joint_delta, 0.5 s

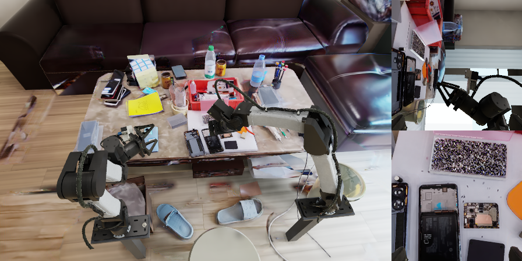R joints 54 122 103 -45 26 40, 363 -35 124, 58 6 -81, 12 -99 1, 92. L joints -2 83 13 69 48 -91, 311 263 177, 64 -77 -1, 2 1 100, 93. Camera -296 152 901, 64 -7 -76, -10 -99 0

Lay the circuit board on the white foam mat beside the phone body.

R523466538427524528501 L500500500500500500501
